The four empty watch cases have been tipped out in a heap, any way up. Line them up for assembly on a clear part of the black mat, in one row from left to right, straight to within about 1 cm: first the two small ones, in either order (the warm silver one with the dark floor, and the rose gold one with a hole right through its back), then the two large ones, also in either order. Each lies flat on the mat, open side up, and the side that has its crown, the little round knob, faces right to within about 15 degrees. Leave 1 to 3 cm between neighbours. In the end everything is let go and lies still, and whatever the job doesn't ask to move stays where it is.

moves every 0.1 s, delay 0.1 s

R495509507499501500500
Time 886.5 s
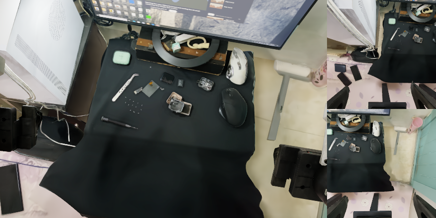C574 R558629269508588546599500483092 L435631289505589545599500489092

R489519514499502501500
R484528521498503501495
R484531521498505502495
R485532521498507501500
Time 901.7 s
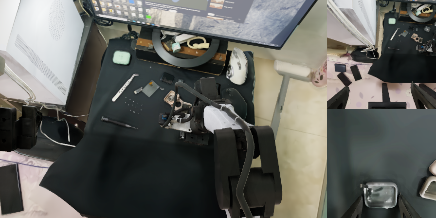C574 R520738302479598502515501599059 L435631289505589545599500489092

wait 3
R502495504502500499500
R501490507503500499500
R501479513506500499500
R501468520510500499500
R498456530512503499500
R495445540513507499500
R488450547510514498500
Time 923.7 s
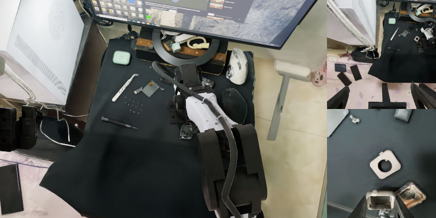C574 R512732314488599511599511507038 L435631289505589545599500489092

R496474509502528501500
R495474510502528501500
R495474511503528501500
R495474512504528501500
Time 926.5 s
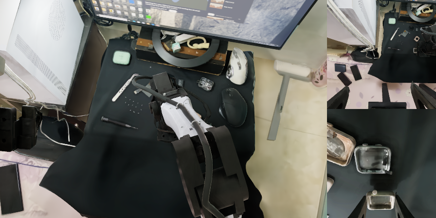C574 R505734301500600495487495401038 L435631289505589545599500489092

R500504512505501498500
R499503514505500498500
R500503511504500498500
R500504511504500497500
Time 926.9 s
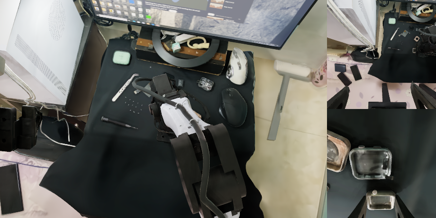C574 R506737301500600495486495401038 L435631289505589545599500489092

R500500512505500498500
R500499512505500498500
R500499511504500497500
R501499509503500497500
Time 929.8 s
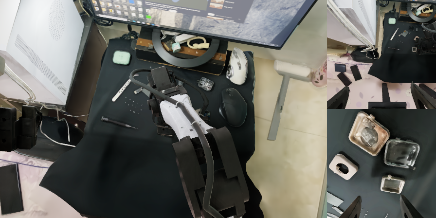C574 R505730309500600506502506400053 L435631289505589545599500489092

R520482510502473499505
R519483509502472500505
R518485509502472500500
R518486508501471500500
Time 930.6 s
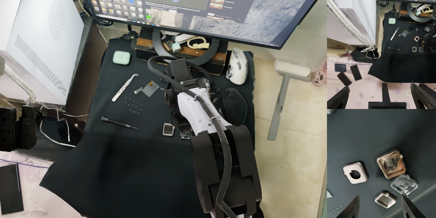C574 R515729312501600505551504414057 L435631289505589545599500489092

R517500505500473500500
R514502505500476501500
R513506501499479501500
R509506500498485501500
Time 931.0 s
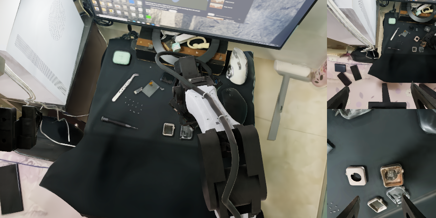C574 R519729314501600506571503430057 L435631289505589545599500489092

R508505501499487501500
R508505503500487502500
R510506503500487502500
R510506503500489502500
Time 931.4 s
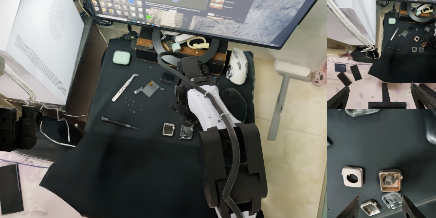C574 R521730314501600505579502439057 L435631289505589545599500489092

R507504502500492502500
R504502502500494502500
R503501502500496502500
R503501502500498503500
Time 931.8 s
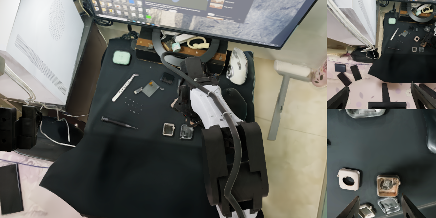C574 R522731314502600505582502443057 L435631289505589545599500489092

R503501501500498503500
R503501501
hold
hold
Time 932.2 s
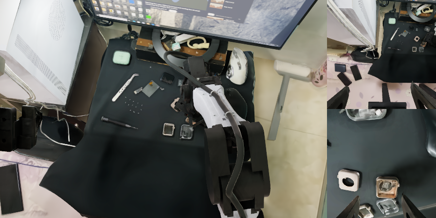C574 R523731315500600505583503445057 L435631289505589545599500489092

hold
hold
hold
hold
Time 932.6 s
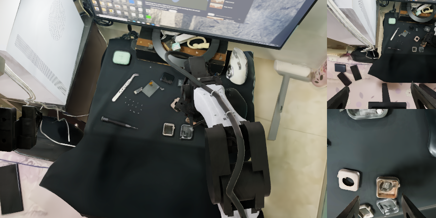C574 R523731315499600505583504445057 L435631289505589545599500489092

R501503499499501499500
R502507497
R502510494497501498500
R502511492496501498500
R502511492496501498500
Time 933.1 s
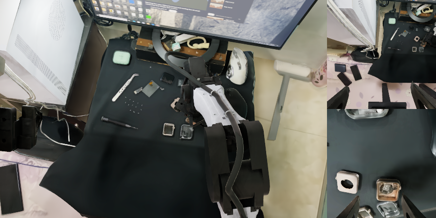C574 R523734314499600503583503445057 L435631289505589545599500489092

R502507494497501498500
R502505494498501498500
R502505494498501498500
R502507492497501498500
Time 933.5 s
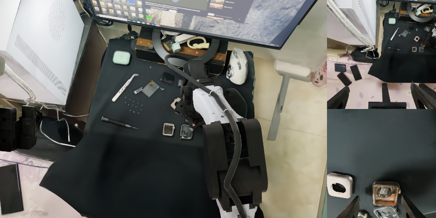C574 R523736313499600502583502445057 L435631289505589545599500489092

R502508492497501498500
R502506493497501498500
R502503494
R502501496
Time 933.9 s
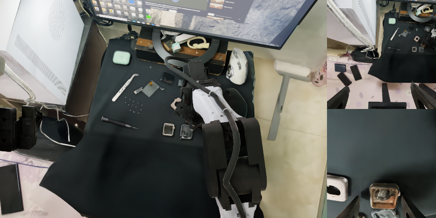C574 R523737312499600500583501445058 L435631289505589545599500489092

R502501496
R502501496
R502501497
R502501497
R501501498
R501501498
R500501498
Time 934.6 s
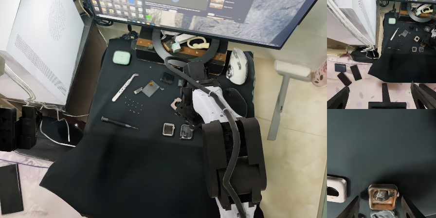C574 R523737313500600500583500445058 L435631289505589545599500489092

R500501498
R499501498
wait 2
R500500499500500501495
R500500499500500501495
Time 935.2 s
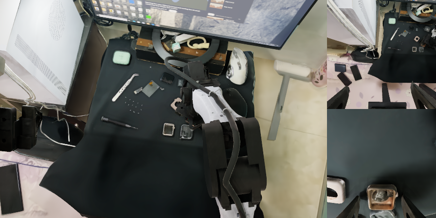C574 R524737312501600500583499444056 L435631289505589545599500489092

R499500499500500500490
R499500499500500500490
R499500499500500501490
R500500499500500501490
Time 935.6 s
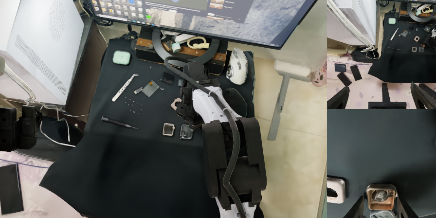C574 R524737312501600500583499444042 L435631289505589545599500489092

R499500498500500500490
R499500498499500500490
R500500497499500500495
R500500499500500501495
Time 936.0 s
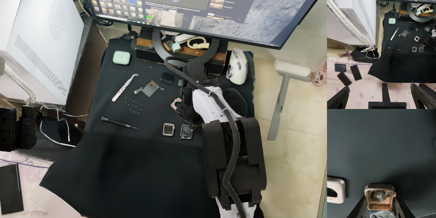C574 R524738312501600500583499444040 L435631289505589545599500489092

R499495502501500501495
R499489504502500501505
R498478511506500501500
R498467517509500501500
R502459512509494501500
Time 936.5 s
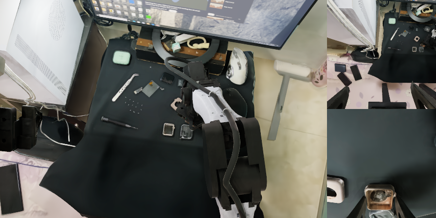C574 R524737312501600500583499444040 L435631289505589545599500489092

R506453508510488500500
R511461497507481500500
R516472489504476499500
R519483483502473499500
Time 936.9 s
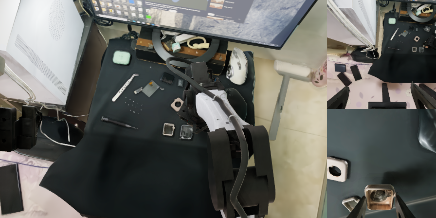C574 R526730307501600501589500455040 L435631289505589545599500489092

R519487481501472500500
R513485493503478500500
R509490502505483501500
R506496507506486501500
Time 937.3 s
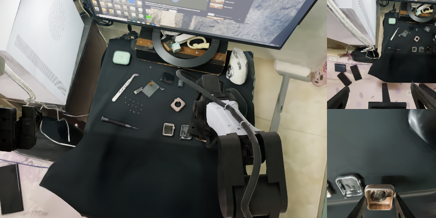C574 R531732298501600496597498475040 L435631289505589545599500489092

R506499505505489501500
R506499505505491501500
R505500507504494501500
R503501508504496501500
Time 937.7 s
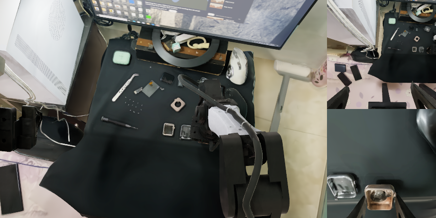C574 R532734297501600497598498483040 L435631289505589545599500489092

R502502510504497501500
R502505507503497501500
R502507505
R502510504
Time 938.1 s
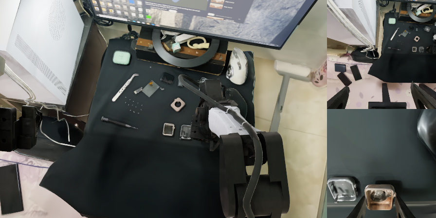C574 R532735299501600500599499484040 L435631289505589545599500489092

R502509503
R502506504
R502502504
R502501505
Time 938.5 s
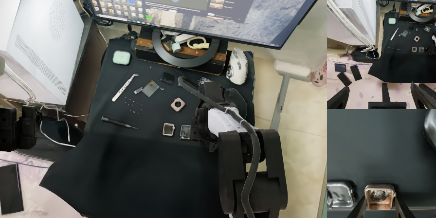C574 R532737298501600499599499484040 L435631289505589545599500489092

R502501505
R502501505
R502500504
R501500503
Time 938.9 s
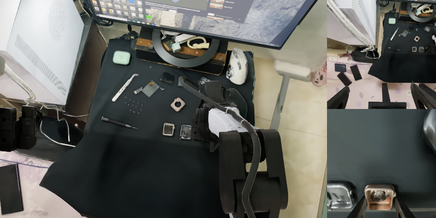C574 R532737298501600500599499485040 L435631289505589545599500489092

R500500503
R500500503
R500500503
R500499503
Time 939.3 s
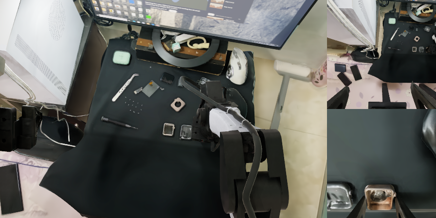C574 R533737299501600500599499486040 L435631289505589545599500489092

R500499503
R500500503
R500500502
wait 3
R500500500500501500514
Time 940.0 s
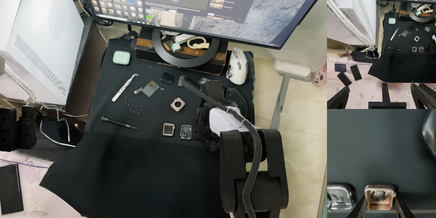C574 R533737299501600501599499486040 L435631289505589545599500489092

R500500500500501500514
R500499500500501500508
R500498501
R500498501
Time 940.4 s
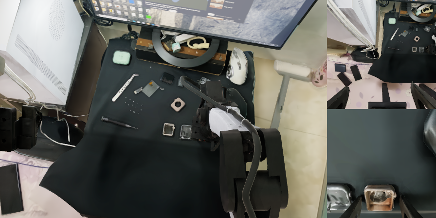C574 R533738299501600500599499486052 L435631289505589545599500489092

R500498501
R500492505502500500500
R500487508504500500500
R500476515507500500500
R500465521510500499500
R497457528512496499500
R494452533513492499500
R488463531509485499500
R483475526504479498500
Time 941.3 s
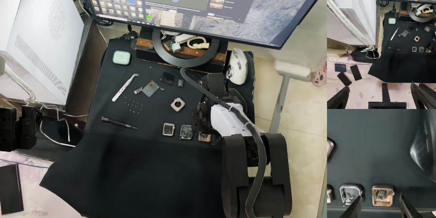C574 R532730306500600509599501488052 L435631289505589545599500489092

R480484522501475498505
R476492519499472497505
R476502514497472497500
R477506511496472497500
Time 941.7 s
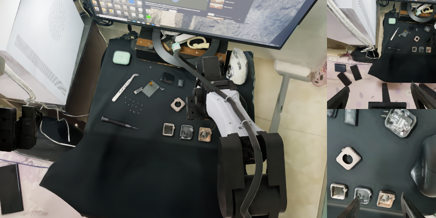C574 R527724315500599511599499511056 L435631289505589545599500489092

R478504512496471497500
R477502513497471497500
R476501515498471498505
R476502514497471498505
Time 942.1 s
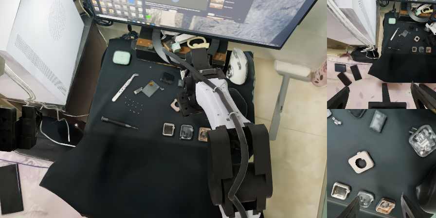C574 R522725319500600507595498532058 L435631289505589545599500489092

R477506512497472498500
R478508511498475498500
R480509508499478498500
R485506504499484499500
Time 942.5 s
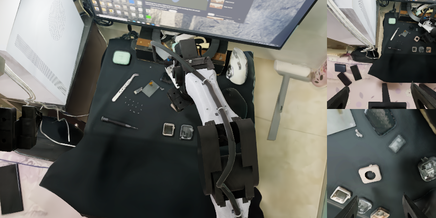C574 R516727325500600506583497555061 L435631289505589545599500489092

R488506502499487499500
R489506502499489499500
R488508502499489499500
R488508500498490499500
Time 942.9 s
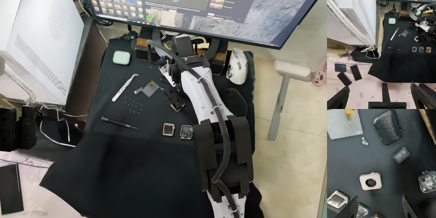C574 R515729328500600507578496562061 L435631289505589545599500489092

R487508500498490499500
R487508501498490499500
R489506499499491499500
R490504497499493499500
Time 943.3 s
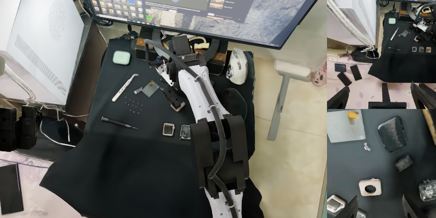C574 R514730329500600506575496566061 L435631289505589545599500489092

R491503495498495499500
R492503495498495499500
R492502496498496499500
R492503495498496499500
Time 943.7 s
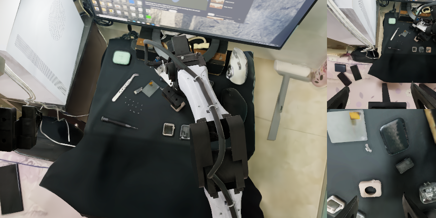C574 R513731329500600506573496568061 L435631289505589545599500489092

R493502496499497500500
R496502497
R499501497
R501502497
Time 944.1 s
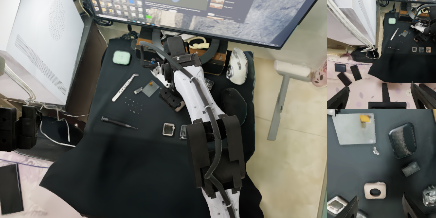C574 R511731328500600506571496570061 L435631289505589545599500489092

R501501498
R501501498
R501501498
R501501498
R501502497
R501501498
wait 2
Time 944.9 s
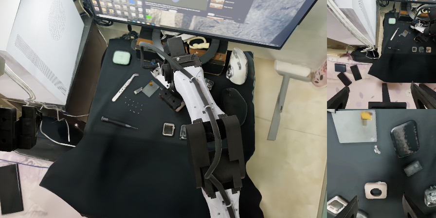C574 R511731328500600505571497570061 L435631289505589545599500489092

hold
R500503498499500500500
R500506496498500500500
R500510495497500500500
R501513494497500500500
R500514494497500500500
R500510496
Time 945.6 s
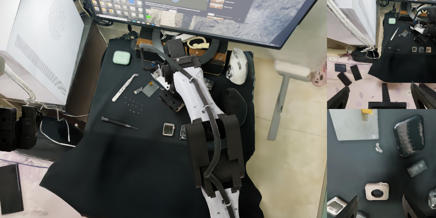C574 R512734326500600502571498570061 L435631289505589545599500489092

R500509496498500500500
R500510495497500500500
R500513494497500500500
R500511496
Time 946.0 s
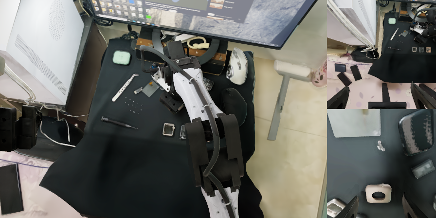C574 R512736325501600500571499570061 L435631289505589545599500489092

R500507498
R500504499
R500503499
R500503499
R499503499
R499503499
R499503499
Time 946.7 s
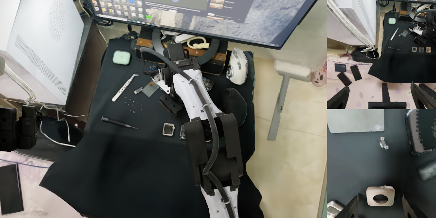C574 R512737324501600499571500570061 L435631289505589545599500489092

R500502500
hold
hold
hold
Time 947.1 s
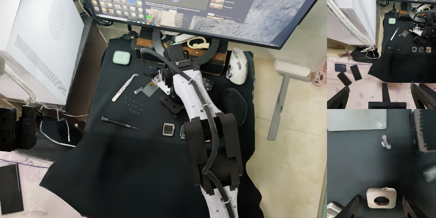C574 R512738324501600499571500570061 L435631289505589545599500489092

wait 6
R499499501500500500495
R500499501500500500495
R500499502501500500490
R499499503501500500490
R500499501500500500490
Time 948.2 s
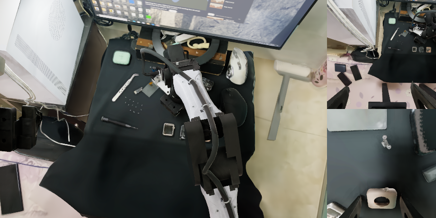C574 R512738324501600499571500570049 L435631289505589545599500489092

R500499501500500500490
R500499501501500500490
R500500501500500500490
R500500498499500500490
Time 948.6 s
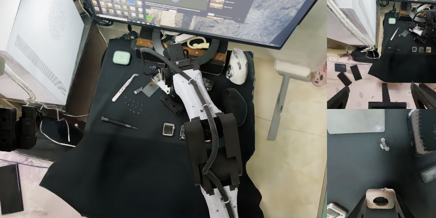C574 R512738324501600499571500570039 L435631289505589545599500489092

R500500500500500500490
R500500500500500500495
R500500500500500500495
R500495502501500500495 L508509503499498494500
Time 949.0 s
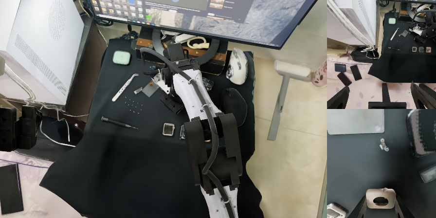C574 R512738325501600499571500570038 L435631289505589545599500489092

R499489505503500500505 L515517506499497488500
R499478510505500501500 L524528508497495481495
R498467514507500501500 L531531507496494476495
R498467514507500501500 L527521502496495480500
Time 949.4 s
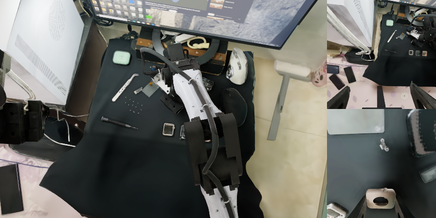C574 R512738325501600499571500570038 L439639293513588546599488495088

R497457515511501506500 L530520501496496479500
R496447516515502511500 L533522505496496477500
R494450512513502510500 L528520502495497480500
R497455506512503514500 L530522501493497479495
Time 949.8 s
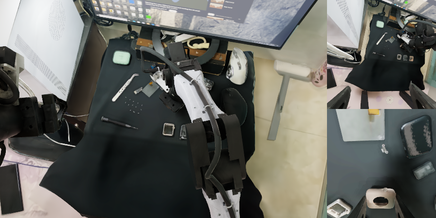C574 R509730327494600507571499570038 L445646296526585545596471500088

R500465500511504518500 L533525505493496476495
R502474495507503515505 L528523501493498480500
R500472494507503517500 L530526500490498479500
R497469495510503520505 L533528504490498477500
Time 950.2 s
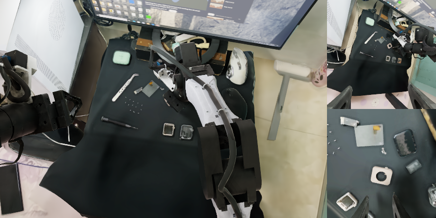C574 R510727326481597514573504568031 L451651299537581545590456505083

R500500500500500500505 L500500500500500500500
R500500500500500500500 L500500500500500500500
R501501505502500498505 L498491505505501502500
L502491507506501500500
